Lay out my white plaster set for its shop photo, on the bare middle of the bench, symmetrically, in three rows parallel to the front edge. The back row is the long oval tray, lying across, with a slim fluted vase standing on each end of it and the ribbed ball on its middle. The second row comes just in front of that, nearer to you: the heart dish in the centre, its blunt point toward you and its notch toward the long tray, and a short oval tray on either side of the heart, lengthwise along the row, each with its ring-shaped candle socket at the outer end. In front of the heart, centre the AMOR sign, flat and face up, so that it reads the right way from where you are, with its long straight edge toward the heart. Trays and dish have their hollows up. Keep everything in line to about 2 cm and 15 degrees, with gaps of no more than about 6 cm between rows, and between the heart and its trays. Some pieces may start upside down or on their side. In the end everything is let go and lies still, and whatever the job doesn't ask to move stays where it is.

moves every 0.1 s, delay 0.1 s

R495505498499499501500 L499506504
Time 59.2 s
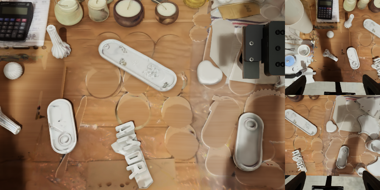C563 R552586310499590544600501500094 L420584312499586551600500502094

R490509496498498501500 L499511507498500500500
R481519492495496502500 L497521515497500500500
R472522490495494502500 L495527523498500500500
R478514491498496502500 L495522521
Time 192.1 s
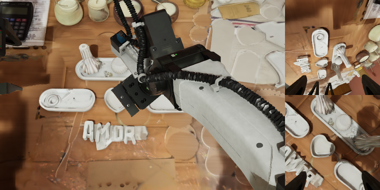C563 R502632325472588539575495566091 L439617328524591534492468594091

R536478489502506490500
R537477489502506490500
R539474489502506490500
R543471490503507490500
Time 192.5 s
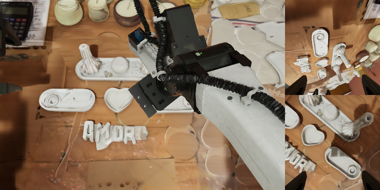C563 R512628322480589541579490561091 L439617328524591534492468594091

R534471492504505491500
R529471493504504492500
R525474494503504493500
R526474494503504493500
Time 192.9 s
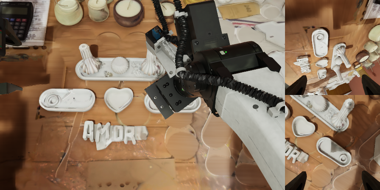C563 R520624320486590542581486557091 L439617328524591534492468594091

R523475495504504493500
R520475495504503494500
R516478496504503495500
R516478496504503495500
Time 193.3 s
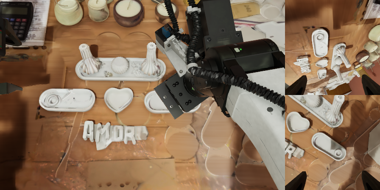C563 R525621319490590542582484556091 L439617328524591534492468594091

R515478496504503495500
R516477496504503495500
R517476497504503495500
R515478497504503495500
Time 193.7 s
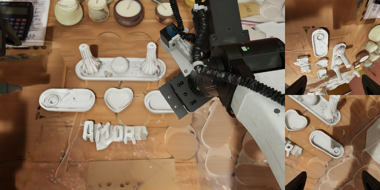C563 R527620318492591541582483555091 L439617328524591534492468594091

R512480497504502495500
R510481497504502496500
R509481497504502496500
R509481497504502496500
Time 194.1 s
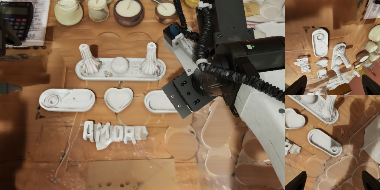C563 R528620318493591541582482554091 L439617328524591534492468594091

R508481498504502496500
R507484498504502497500
R505491499502501498500
R503499498
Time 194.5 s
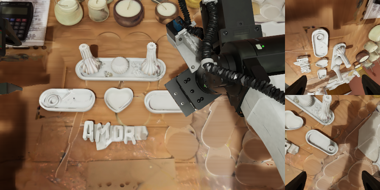C563 R530615318496589545582478552091 L439617328524591534492468594091

R501502499
hold
hold
hold
